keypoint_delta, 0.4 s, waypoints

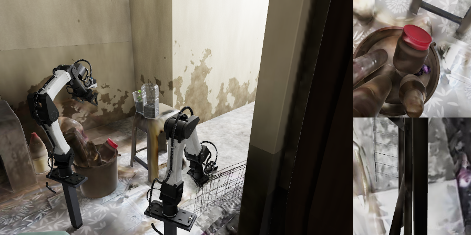R 125 812 1002, 17 94 29, 50 17 -85, 16. L -502 446 1268, 19 86 47, 92 1 -40, 94. Camera 1107, 0 39 92, 100 0 0

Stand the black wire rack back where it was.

R533485397492496504483492536 L500500500
